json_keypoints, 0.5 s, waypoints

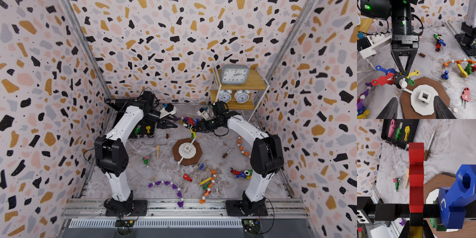R 374 -53 168, 7 78 -63, 32 -61 -73, 11. L 348 63 270, -7 -91 -40, -99 10 -6, 44. Camera -129 62 879, 64 -2 -77, 0 -100 2
{"right": {"points": [365.7, -146.6, 243.4, 368.7, -43.9, 179.5, 378.5, -62.7, 157.1]}, "left": {"points": [356.2, 172.4, 318.3, 315.7, 66.2, 268.1, 379.4, 59.5, 271.9]}}

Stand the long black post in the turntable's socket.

{"right": {"points": [337.0, -129.1, 252.6, 326.3, -15.2, 215.0, 326.4, -23.0, 196.6]}, "left": {"points": [358.1, 171.6, 318.1, 316.0, 65.0, 270.2, 380.0, 57.5, 274.1]}}
